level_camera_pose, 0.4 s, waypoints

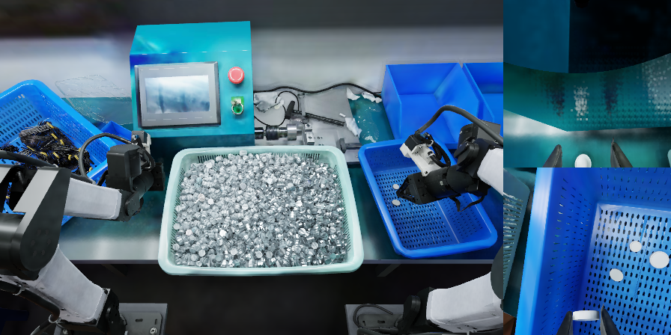R 344 667 361, -29 91 31, 93 19 31, 20. L -277 709 464, 1 63 77, 100 -1 -1, 37. Camera 779, -2 84 55, 100 2 0
R586667340471591531593519531020 L431677366501563577600499499037

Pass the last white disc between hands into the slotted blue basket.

R603681341493597522597502525017 L430683363500569573600500501038
